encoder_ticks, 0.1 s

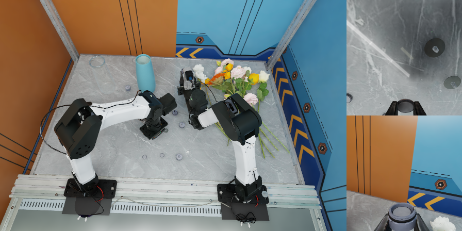R joints 32 123 54 78 18 -9, 483 -59 168, 96 25 16, 23 -97 11, 25. L joints -47 105 74 -58 1 -93, 224 61 46, -1 -1 -100, 72 -69 0, 18. Camera -139 -12 837, 51 0 -86, 3 -100 2
2413,3444,2666,2935,2247,1946,25,1512,3246,2886,1389,2057,988,18

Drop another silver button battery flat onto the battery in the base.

2413,3444,2666,2935,2247,1946,0,1568,3181,2930,1299,2073,1048,6
